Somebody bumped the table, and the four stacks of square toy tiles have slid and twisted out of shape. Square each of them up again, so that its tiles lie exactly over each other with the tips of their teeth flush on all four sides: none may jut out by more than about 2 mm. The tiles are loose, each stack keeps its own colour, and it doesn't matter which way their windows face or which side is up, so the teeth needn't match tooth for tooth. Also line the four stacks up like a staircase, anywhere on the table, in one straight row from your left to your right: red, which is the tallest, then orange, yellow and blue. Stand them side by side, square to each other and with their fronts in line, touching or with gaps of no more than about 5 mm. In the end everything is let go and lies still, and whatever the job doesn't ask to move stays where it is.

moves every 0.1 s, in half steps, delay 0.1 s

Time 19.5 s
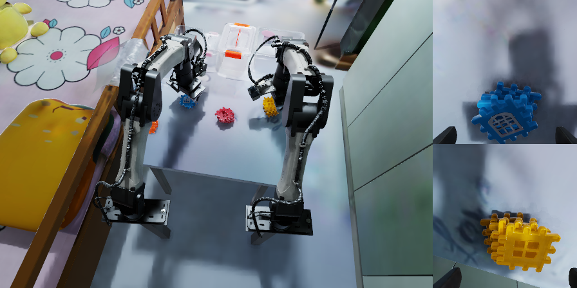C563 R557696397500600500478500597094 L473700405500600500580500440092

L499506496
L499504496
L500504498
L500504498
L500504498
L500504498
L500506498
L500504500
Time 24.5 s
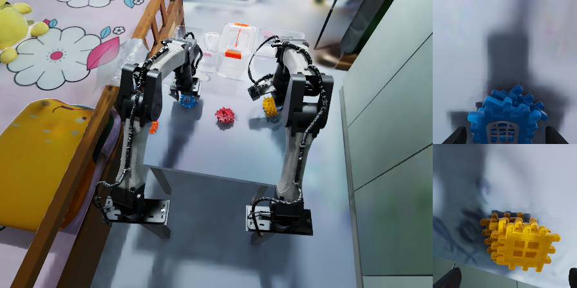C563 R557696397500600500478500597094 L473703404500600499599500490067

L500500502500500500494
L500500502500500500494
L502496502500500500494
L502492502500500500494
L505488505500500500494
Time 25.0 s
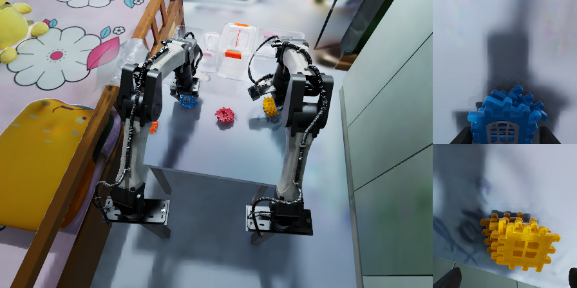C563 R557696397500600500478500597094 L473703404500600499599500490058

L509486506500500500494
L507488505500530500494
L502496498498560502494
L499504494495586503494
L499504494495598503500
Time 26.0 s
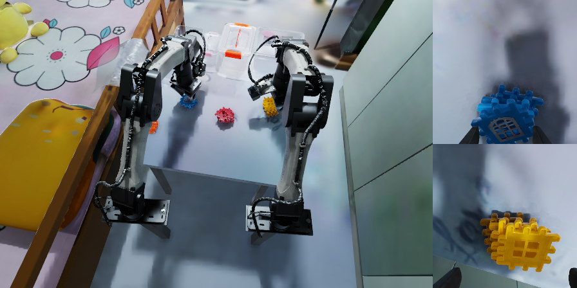C563 R557696397500600500478500597094 L473701406500600501582500443060

L501512496495510503540
L501506496496508501525
L501500496496506501506
L501500496496504501500
L499502494495504503500
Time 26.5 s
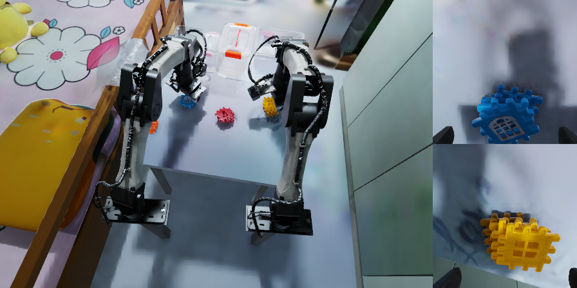C563 R557696397500600500478500597094 L473700406501600501581500441093

L499506494495502503500
L499508494495502503500
L501508494
L501508494
L501508496
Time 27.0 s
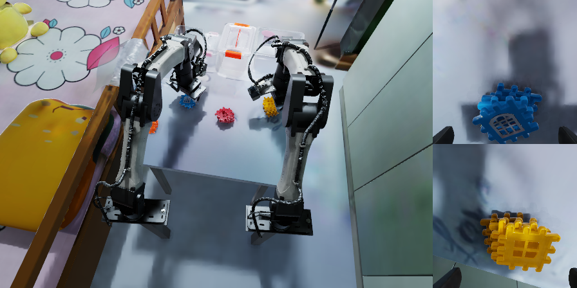C563 R557696397500600500478500597094 L473700405500600501580500441093

L501508496
L501510496
L499512496
L498512498
L498510500
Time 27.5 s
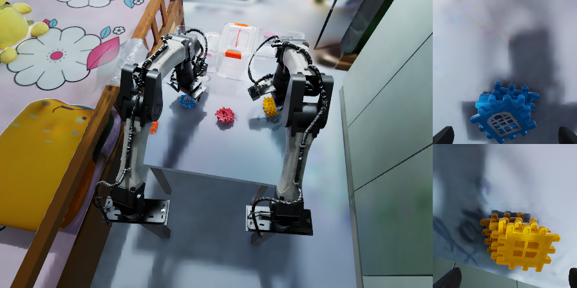C563 R557696397500600500478500597094 L474700405500600499580500440093

L498504500
hold
hold
hold
L498500500500484500481
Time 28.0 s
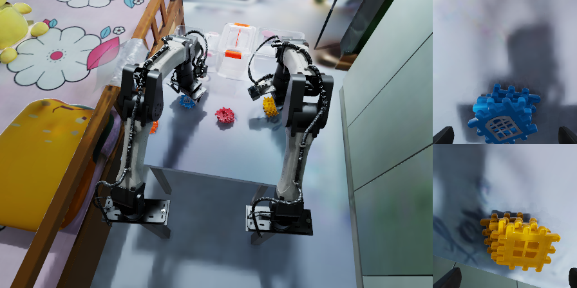C563 R557696397500600500478500597094 L474701405500600499580500440093

L498504500500468500481
L496506499500452500489
L496510499500442500500
L494512499500438500500
L494514499500436500500
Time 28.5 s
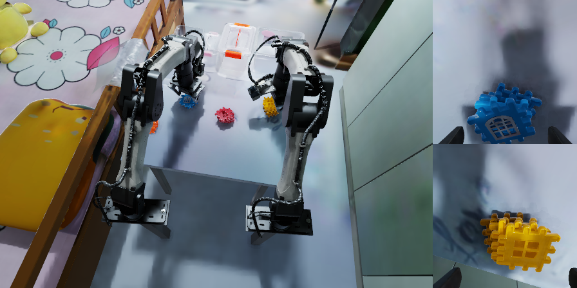C563 R557696397500600500478500597094 L474701405500600499592500460075

L492516497500438500500
L492518497500440500500
L494518499500454500500
L495512503502468498500
L497510506504480499500
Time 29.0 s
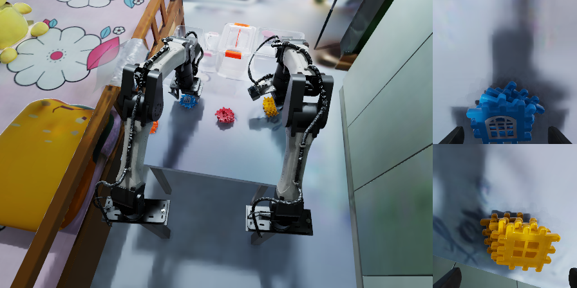C563 R557696397500600500478500597094 L473702404499600497599500483075

L497510504502486498500
L497510504502488498500
L497508504502490498500
L498506502502492498500
hold
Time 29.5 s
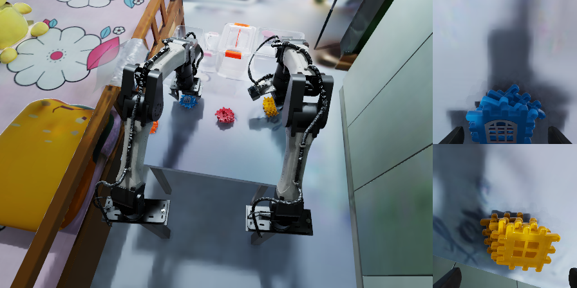C563 R557696397500600500478500597094 L473703404499600497599500488075

L501498504
L501492504
L501492504
L500492502
L500492502
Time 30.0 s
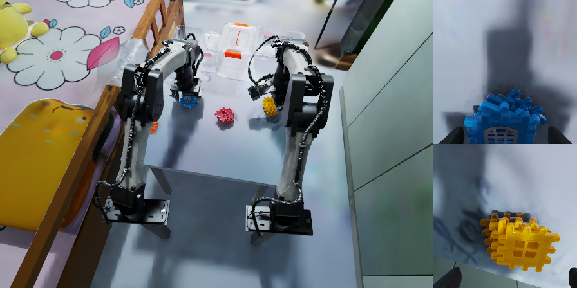C563 R557696397500600500478500597094 L473704404499600498599500489075

L500492502
L500492502
L500492502
L500492502
L500492500
L500492500
L500492500
L500492500
L500494500
L500494500
L500494500
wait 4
L498502500
L496502499
L496502499500502500495
L498502500500504500495
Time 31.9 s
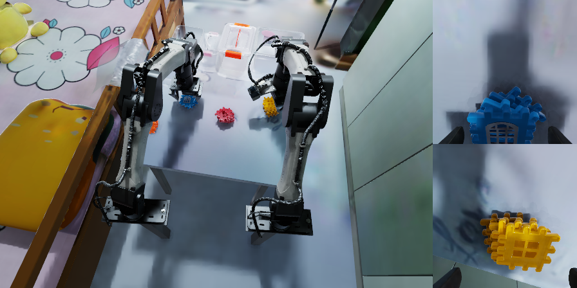C563 R557696397500600500478500597094 L473703404500600499599500490072

L498502500500502500494
L500502498500502500494
L500502498500502500494
L500502498500502500494
L500502498500502500494
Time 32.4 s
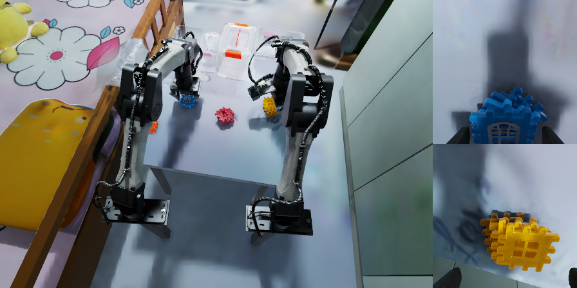C563 R557696397500600500478500597094 L473703404500600499599500489061

L500504500500502500494
L500504500500500500494
L502502502500500500494
L502502502500500500494
L502502502500500500494
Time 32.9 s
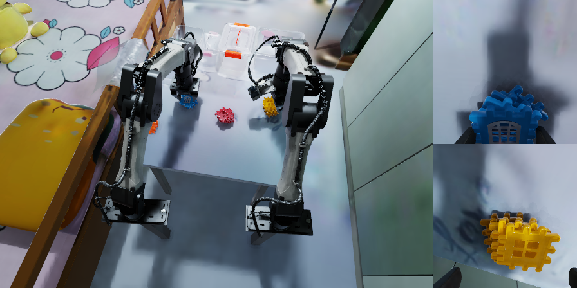C563 R557696397500600500478500597094 L473703404500600499599500489050

L502502502500500500495
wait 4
L500498500
L500494500
L502492502
L502490502
L502490502500534500500
L502492500500568500500
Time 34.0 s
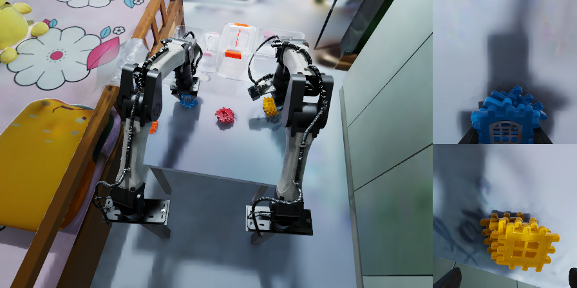C563 R557696397500600500478500597094 L473702405500600500599500486049

L500496498498596502500
L501496496498612502500
L499498496498584502500
L499502494498554502500
L499502494498528502500
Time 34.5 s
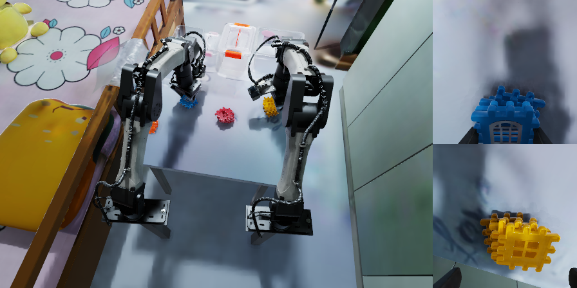C563 R557696397500600500478500597094 L473702405500600500579500438049

L499502494498514502500
L499502494498508502500
L499502494498504502500
L499502494
L499502494
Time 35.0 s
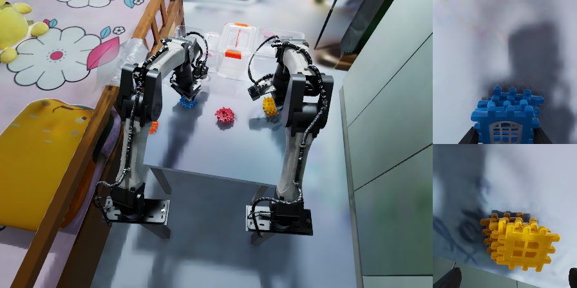C563 R557696397500600500478500597094 L473702405500600500576500435049

L497502495
L497502495
L497502495
L499502494
L499502494
L499502496
L499502496
R498510500 L498502498498500502504
R496522499 L500502500498502500500
R494538499500502500500 L502502502498504500540
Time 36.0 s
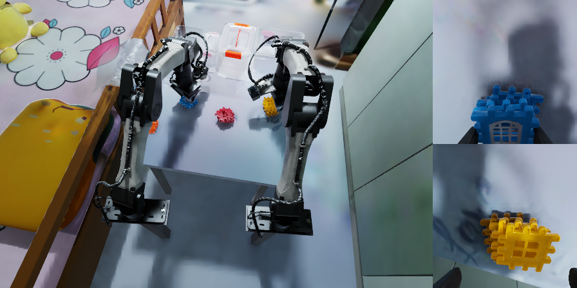C563 R557697397500600499478500597094 L473702404500600499576500435052

R492546501 L501502504500504500540
R493536505 L503502505500504500524
R490532508 L503502507500502500505
R490534508 L503502507
R491532505 L503502509
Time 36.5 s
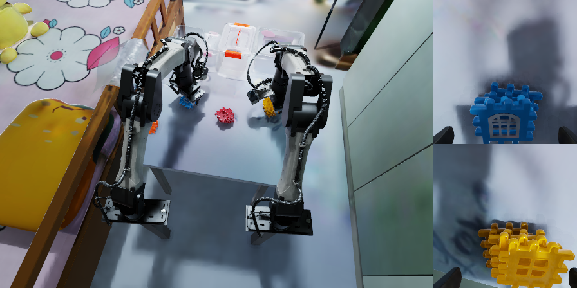C563 R557702397500600500478500597094 L473701404500600499575500434093

R491530503 L503514507
R493530503 L504524501498502500500
R492532501 L505530497498504502500
R492534499 L505532497
R492534499 L504536499500504500500
